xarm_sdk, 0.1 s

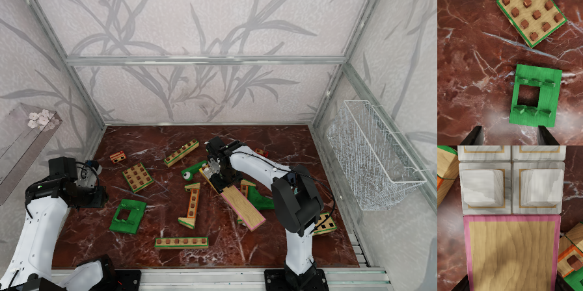R 314 -79 99, 10 7 -99, 56 -83 0, 63. L 229 355 172, 42 1 -91, 0 -100 -1, 47. Camera -130 -57 876, 64 0 -77, 0 -100 -1
right.set_servo_cartesian([314.1, -79.0, 99.0, 179.9, -7.0, 34.3])
right.set_gripper_position(575)
left.set_servo_cartesian([229.3, 354.7, 172.0, -179.5, -24.6, -0.4])
left.set_gripper_position(427)

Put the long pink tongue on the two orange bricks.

right.set_servo_cartesian([297.7, -61.2, 120.4, 179.2, -13.8, 23.8])
right.set_gripper_position(198)
left.set_servo_cartesian([229.5, 354.7, 171.9, -179.4, -24.6, -0.3])
left.set_gripper_position(426)
